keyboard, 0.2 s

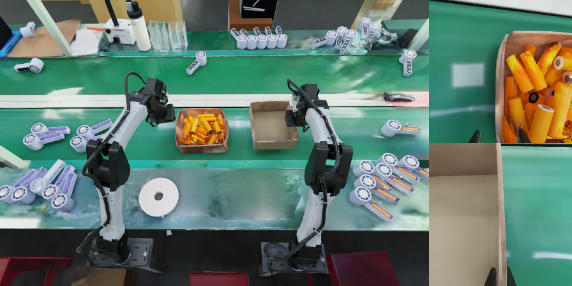R 321 852 626, 0 90 44, 100 -1 1, 5. L -205 825 629, 24 90 37, 97 -25 -2, 29. Camera 946, -2 85 52, 100 2 0

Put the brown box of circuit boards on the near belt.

R> f26 x5 L> d3 f17 w3 x1
